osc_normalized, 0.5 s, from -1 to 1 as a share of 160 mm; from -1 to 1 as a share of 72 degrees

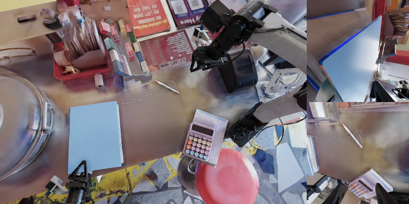R 296 -317 346, 11 32 -94, -32 -88 -34, 55. L 285 252 209, 71 -56 -44, 30 -32 90, 53. Camera 154 4 910, 24 -18 -95, -62 -79 -1

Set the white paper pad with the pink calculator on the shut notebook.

[0.000, 0.000, 0.000, 0.000, 0.000, 0.000, -0.16, -0.217, 0.120, 0.010, 0.036, 0.045, -0.001, -0.09]
